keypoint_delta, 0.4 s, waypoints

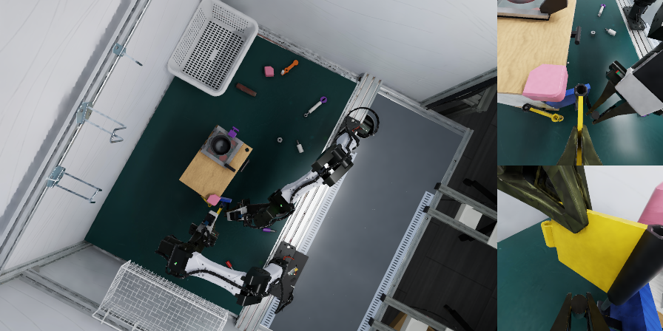R -83 1259 -134, -94 34 -10, -10 0 99, 15. L -124 1184 -143, 40 65 64, 86 -2 -51, 5. Camera 1378, 0 100 4, 100 0 0

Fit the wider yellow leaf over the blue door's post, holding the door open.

R500500500498500515502500485 L509495499490499507498498501
